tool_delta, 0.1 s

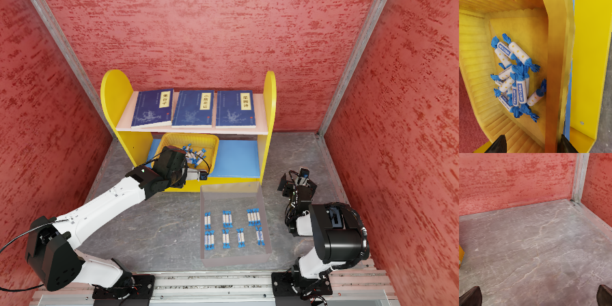R 275 772 494, 20 23 95, 98 5 -22, 93. L -187 673 475, 8 70 71, -9 71 -70, 42. Camera 887, -1 77 63, 100 1 0

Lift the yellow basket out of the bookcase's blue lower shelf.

R500500500 L497511506497500500499
